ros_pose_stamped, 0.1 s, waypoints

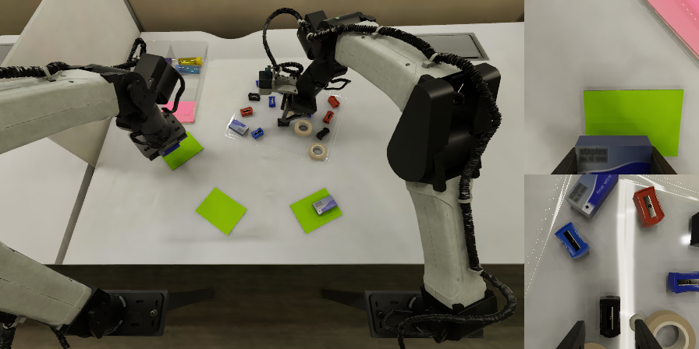R 467 -55 50, 0 47 -88, 100 -1 -1, 38. L 366 244 53, 21 17 -96, 66 -75 1, 51. Camera 59 -7 541, 42 2 -91, 0 -100 -3
right_pose: {position: {x: 0.4674, y: -0.0551, z: 0.0498}, orientation: {x: -0.691, y: -0.682, z: -0.168, w: 0.172}}
right_gripper: {position: 0.0377}
left_pose: {position: {x: 0.3658, y: 0.2438, z: 0.0533}, orientation: {x: -0.928, y: -0.348, z: -0.128, w: 0.044}}
left_gripper: {position: 0.0506}

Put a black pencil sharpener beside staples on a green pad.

right_pose: {position: {x: 0.4661, y: -0.0566, z: 0.0475}, orientation: {x: -0.688, y: -0.685, z: -0.171, w: 0.171}}
right_gripper: {position: 0.0369}
left_pose: {position: {x: 0.3715, y: 0.2445, z: 0.0570}, orientation: {x: -0.928, y: -0.348, z: -0.125, w: 0.041}}
left_gripper: {position: 0.0395}
